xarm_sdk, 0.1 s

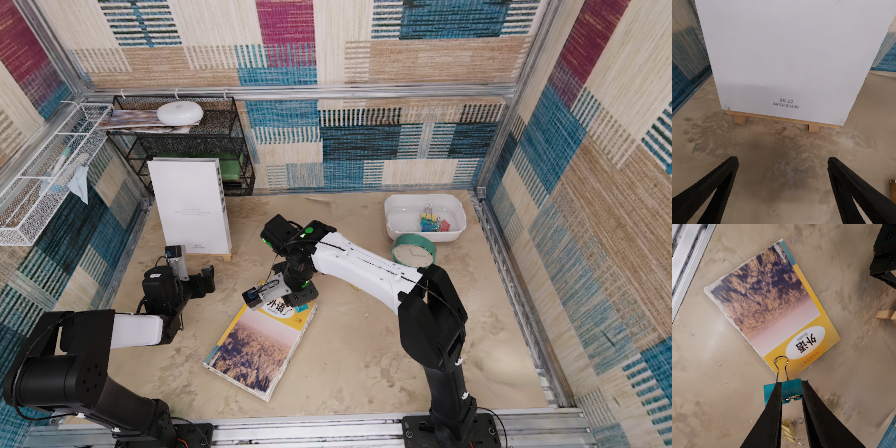R 262 43 151, 0 34 -94, 87 47 17, 19. L 391 314 81, 88 3 -47, 6 -100 4, 89. Camera -120 -75 884, 63 0 -77, -3 -100 -2
right.set_servo_cartesian([261.9, 42.8, 150.7, 169.9, -17.3, 121.2])
right.set_gripper_position(179)
left.set_servo_cartesian([391.2, 313.5, 81.2, 174.7, -62.1, 8.2])
left.set_gripper_position(850)

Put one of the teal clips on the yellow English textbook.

right.set_servo_cartesian([219.3, 93.3, 109.1, 170.8, -16.1, 126.7])
right.set_gripper_position(0)
left.set_servo_cartesian([391.3, 313.6, 81.4, 174.7, -62.1, 8.2])
